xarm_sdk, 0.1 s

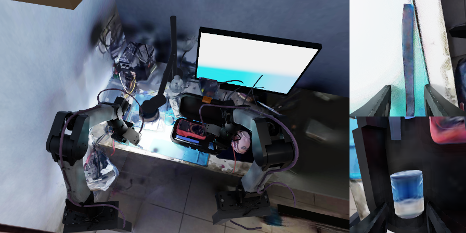R 240 -246 43, -11 27 -96, 87 -44 -23, 38. L 318 169 17, -11 -17 -98, -84 54 0, 32. Camera -136 -35 937, 53 -3 -85, -8 -100 -2
right.set_servo_cartesian([239.8, -245.8, 43.1, -166.7, -10.8, 60.6])
right.set_gripper_position(356)
left.set_servo_cartesian([317.7, 169.3, 17.0, -179.7, -11.6, -122.9])
left.set_gripper_position(307)

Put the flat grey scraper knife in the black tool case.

right.set_servo_cartesian([242.7, -246.3, 57.3, -167.7, -11.6, 61.6])
right.set_gripper_position(347)
left.set_servo_cartesian([316.6, 168.5, 15.0, -179.7, -11.8, -122.9])
left.set_gripper_position(308)
